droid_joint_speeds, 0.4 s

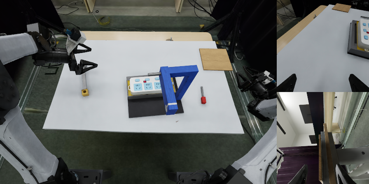R joints -45 160 84 74 -66 92, 483 -493 -3, 93 36 -1, -4 6 -100, 50. L joints 16 122 86 -38 59 72, 459 212 110, 37 -79 -49, -90 -43 0, 94. Camera 58 1 574, 46 2 -89, 2 -100 -1

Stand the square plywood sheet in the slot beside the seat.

[0.00, 0.00, 0.00, 0.00, 0.00, 0.00, 0.46, 0.00, 0.00, 0.00, 0.00, 0.00, 0.00, 0.00]
